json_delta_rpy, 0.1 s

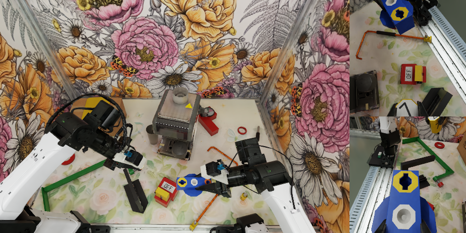R 111 -124 270, -1 91 -41, 100 4 6, 32. L 152 71 311, -13 -66 -74, -87 43 -23, 22. Camera -124 -52 883, 64 1 -77, 1 -100 -1

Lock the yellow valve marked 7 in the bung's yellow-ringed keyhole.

{"right": {"grip": 0.00}, "left": {"position": {"x": -2.3, "y": -12.4, "z": 4.9}, "rotation": {"roll": -1.1, "pitch": 2.3, "yaw": -1.7}, "grip": 0.00}}
